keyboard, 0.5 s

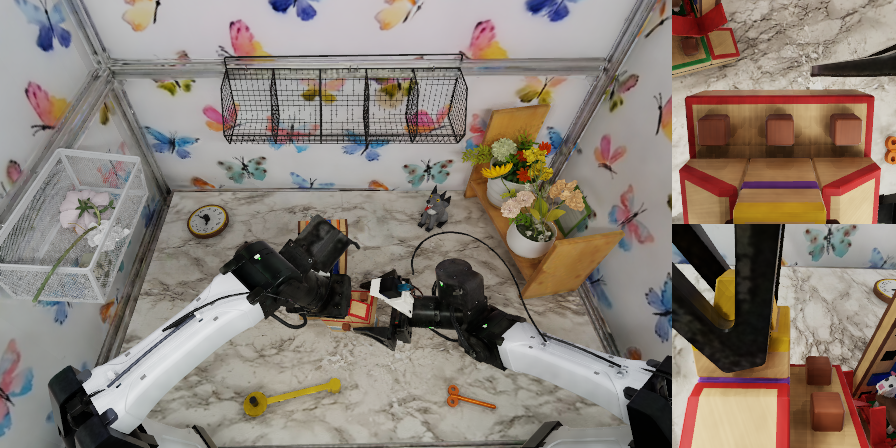R 51 671 365, -93 30 22, 19 -13 97, 85. L 2 625 351, 37 88 31, 92 -31 -23, 30. Camera 867, 0 76 65, 100 0 0

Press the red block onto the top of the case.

R> x38 L> x15
